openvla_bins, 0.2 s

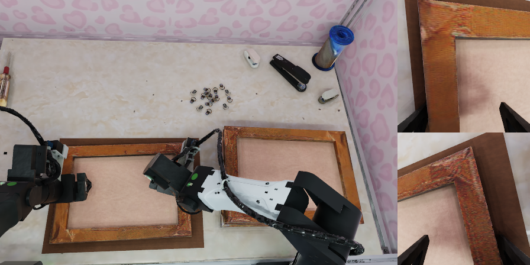R -65 125 865, -23 -1 97, 93 30 22, 89. L -330 141 831, 13 9 99, 99 -9 -12, 90. Camera 863, 9 -43 -90

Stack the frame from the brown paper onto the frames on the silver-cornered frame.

128 123 121 134 124 131 245 138 126 121 129 154 120 247
